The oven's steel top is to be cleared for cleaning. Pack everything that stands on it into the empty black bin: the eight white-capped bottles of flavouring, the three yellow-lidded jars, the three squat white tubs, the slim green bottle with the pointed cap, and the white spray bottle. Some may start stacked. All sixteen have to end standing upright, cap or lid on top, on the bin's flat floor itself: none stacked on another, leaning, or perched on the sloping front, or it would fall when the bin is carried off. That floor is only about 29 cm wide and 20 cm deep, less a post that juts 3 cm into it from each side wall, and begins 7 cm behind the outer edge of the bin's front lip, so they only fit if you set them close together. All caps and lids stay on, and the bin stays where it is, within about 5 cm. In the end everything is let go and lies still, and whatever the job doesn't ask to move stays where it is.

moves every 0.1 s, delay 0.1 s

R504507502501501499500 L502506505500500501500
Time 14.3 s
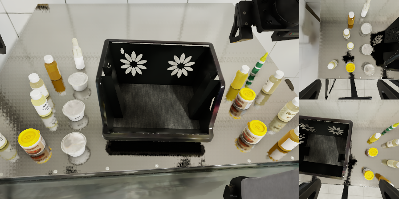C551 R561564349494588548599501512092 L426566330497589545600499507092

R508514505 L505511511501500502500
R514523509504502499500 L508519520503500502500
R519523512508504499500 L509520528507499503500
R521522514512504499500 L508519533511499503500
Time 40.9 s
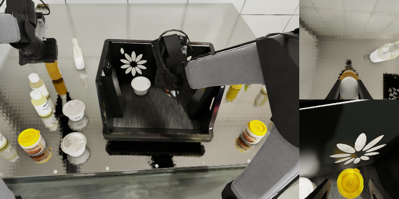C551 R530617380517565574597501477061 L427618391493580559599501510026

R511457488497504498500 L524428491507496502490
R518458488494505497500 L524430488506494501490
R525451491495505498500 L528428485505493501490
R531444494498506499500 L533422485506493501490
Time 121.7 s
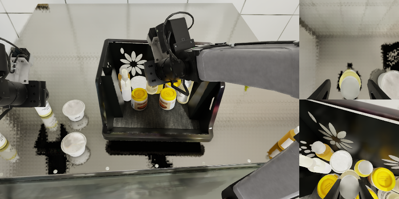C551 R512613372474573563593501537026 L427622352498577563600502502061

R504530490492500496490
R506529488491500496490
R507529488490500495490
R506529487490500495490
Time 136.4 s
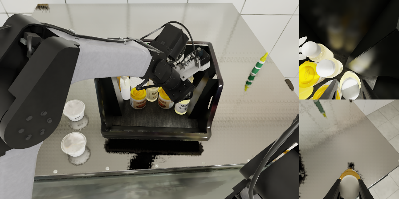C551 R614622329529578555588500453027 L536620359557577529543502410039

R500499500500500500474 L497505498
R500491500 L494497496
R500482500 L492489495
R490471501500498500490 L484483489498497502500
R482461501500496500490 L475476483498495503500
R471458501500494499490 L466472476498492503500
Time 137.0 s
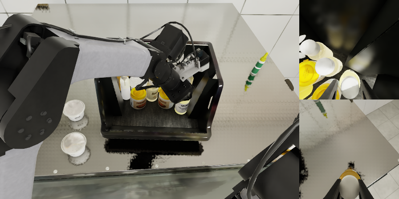C551 R613619329528579555588501453027 L535619358557577528543502410039

R464462499499492501490 L458474471498488503500
R458469496498491502490 L454483469496486505500
R456474494497491503490 L452492469495484506500
R455475493496491503490 L452496470494483506510
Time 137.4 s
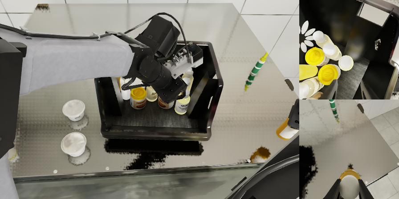C551 R603607330524578558592500462027 L527610350556577532547502412039

R455475492496491503490 L451497469494482506509
R455476490496490502490 L451496469495482506515
R455479487496490502490 L451497469495482506510
R454481486496490502490 L451500468495482506518
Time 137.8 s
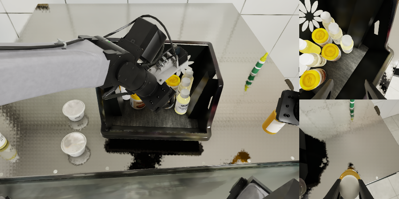C551 R589600330516579559597500474027 L516608342550579536557501418055

R454483485496490502490 L451503467495482506513
R454485486496489501490 L449505468495483506518
R455487486496490501490 L449505468495483506512
R456489487496490500490 L448506471495484506516
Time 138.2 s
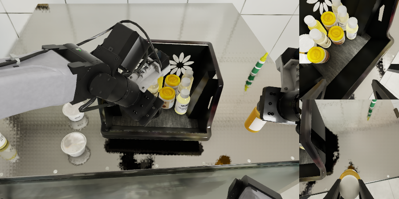C551 R574596329505581559599501490027 L505606334544581539566501425078

R459490489496491500490 L445507472495483506510
R461492492498492500490 L443510474495483506506
R464492495499493499490 L443512474495484506500
R465494500500494499490 L444515475494485506500
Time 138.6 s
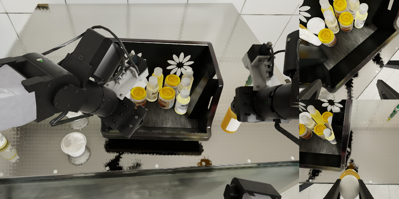C551 R557595327493583555600502510027 L493605327538582543575500433091

R467495504501494499490 L445518476494485506500
R470496511503495499490 L446523478494486506500
R470498519505495500490 L447527479494487506500
R469500526507494500490 L450530481494488506500
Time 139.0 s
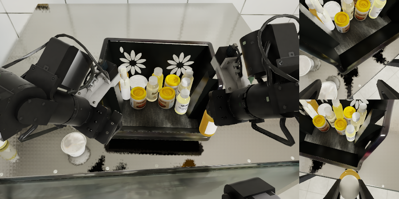C551 R543596326485585551597502525027 L479607323531583546583500444091

R467502530508493501490 L453531482494490505500
R467507531508492501490 L459533483495492505500
R467510532508492501490 L464533484495494504500
R467512533508492502490 L474530487496497503500
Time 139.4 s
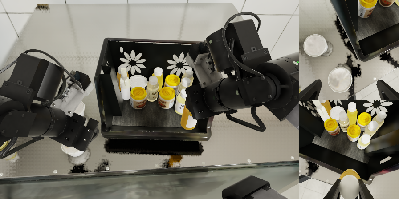C551 R532600333479584549593502535027 L464615321521586547590502456091

R467511534509491502490 L481524491498498501500
R467512535510491503490 L490518495
R467513534510490503490 L494515497
R475506526509492503490 L497511498
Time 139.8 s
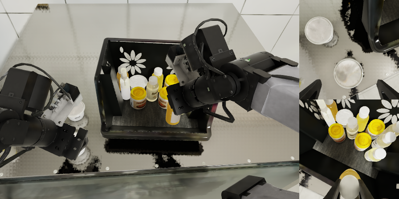C551 R524607341476584549591502542027 L458622319518588544591502459091

R477504523508492503490 L498508498
R479503521508493503490 L499506496
R479507519507493503490 L500506495
R483507514505494502490 L499507494
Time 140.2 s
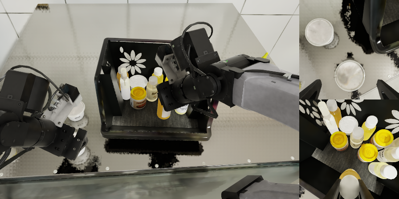C551 R519611347473582551589501546027 L458623320519587546591502458091

R485504512505494503490 L499507494
R487502512505495503490 L499505495
R488502511505495502490 L499502497
R490504509504495501490
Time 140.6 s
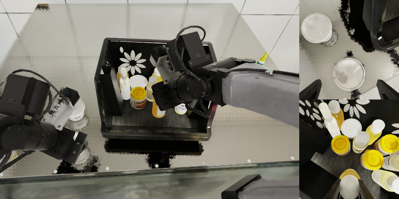C551 R516614350470580552587501548027 L457624319519588544591502458091

R491504508504496501490
R492504508503496502490
R493505508503497502490
R493503506503497501490
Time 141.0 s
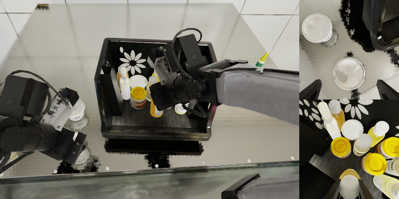C551 R514616352469580552587501550027 L457624318519587545591502458091

R494501504503497501490
R495498504503497501490
R497498504503497501490
R497499503503497501490
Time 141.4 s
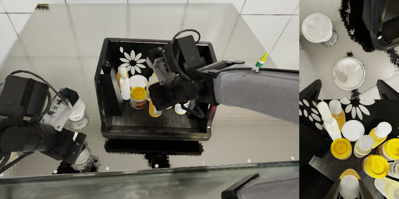C551 R514617353469580552586501550027 L457624318519587545591502458091

R496499502503497501490
R497499502
R498498502
R498498501
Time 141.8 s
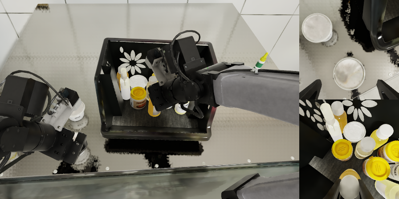C551 R513617353467579553585501552027 L457624318519587545591502458091

R499500500
hold
hold
hold
